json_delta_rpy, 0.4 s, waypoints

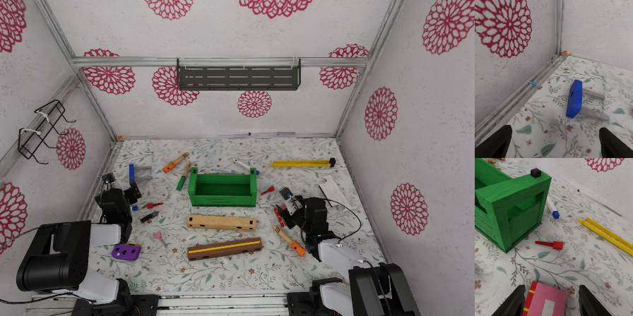R 317 -225 96, 81 35 -47, 51 -82 26, 55. L 380 401 119, 85 45 -28, 46 -89 -2, 92. Camera -117 -51 881, 64 0 -77, -1 -100 -1

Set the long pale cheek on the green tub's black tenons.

{"right": {"position": {"x": -45.1, "y": 75.1, "z": -8.5}, "rotation": {"roll": -0.4, "pitch": 13.6, "yaw": 30.9}, "grip": 0.59}}
